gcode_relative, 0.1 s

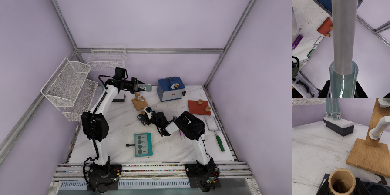R 382 67 53, 63 75 -22, 77 -64 0, 36. L 444 56 300, 19 -92 -35, 65 -15 75, 28. Camera -120 54 882, 63 -1 -78, -1 -100 1

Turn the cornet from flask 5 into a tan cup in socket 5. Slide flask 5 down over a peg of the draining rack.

T1 G91 G1 X0.0 Y0.0 Z0.0 A0.0 B0.0 C0.0 S23.8
T2 G91 G1 X8.0 Y4.0 Z-6.4 A0.0 B0.0 C0.0 S15.3
